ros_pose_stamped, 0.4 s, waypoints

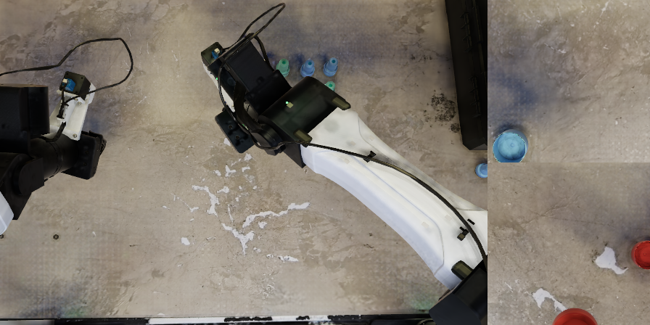R 371 5 108, 32 22 -92, 58 -81 1, 16. L 340 264 80, 41 -12 -91, -29 -96 0, 43. Camera 155 11 752, 21 -1 -98, -2 -100 1
right_pose: {position: {x: 0.3707, y: 0.0053, z: 0.1085}, orientation: {x: -0.933, y: -0.301, z: -0.190, w: 0.058}}
right_gripper: {position: 0.0164}
left_pose: {position: {x: 0.3400, y: 0.2641, z: 0.0801}, orientation: {x: 0.965, y: -0.146, z: 0.215, w: 0.030}}
left_gripper: {position: 0.0430}

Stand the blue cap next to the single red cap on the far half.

right_pose: {position: {x: 0.4397, y: -0.0269, z: 0.1118}, orientation: {x: -0.947, y: -0.272, z: -0.162, w: 0.047}}
right_gripper: {position: 0.0020}
left_pose: {position: {x: 0.3283, y: 0.3064, z: 0.0680}, orientation: {x: 0.964, y: -0.131, z: 0.231, w: 0.030}}
left_gripper: {position: 0.0439}
